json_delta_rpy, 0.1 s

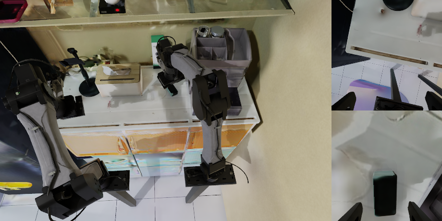R 416 -83 59, 25 -2 -97, 41 -90 13, 62. L 186 297 202, 40 8 -91, 21 -98 0, 92. Camera -178 -23 779, 52 -3 -85, -6 -100 0

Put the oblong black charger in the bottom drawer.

{"right": {"position": {"x": -0.7, "y": -0.8, "z": -2.8}, "rotation": {"roll": 0.0, "pitch": 0.3, "yaw": 0.0}}}
